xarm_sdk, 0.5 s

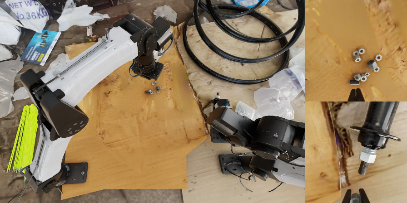R 126 -252 37, 21 -4 -98, -7 -100 3, 11. L 358 0 86, 11 -10 -99, -50 -87 4, 3. Camera 76 7 547, 35 -2 -94, -5 -100 1
right.set_servo_cartesian([126.4, -251.6, 37.4, 178.4, -12.3, -3.7])
right.set_gripper_position(103)
left.set_servo_cartesian([357.6, 0.3, 86.3, 177.9, -8.2, -29.6])
left.set_gripper_position(23)

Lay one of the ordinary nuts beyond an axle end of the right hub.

right.set_servo_cartesian([131.0, -253.9, 35.3, 179.4, -14.1, -5.4])
right.set_gripper_position(0)
left.set_servo_cartesian([349.5, -2.1, 61.8, 178.8, -4.5, -30.0])
left.set_gripper_position(17)
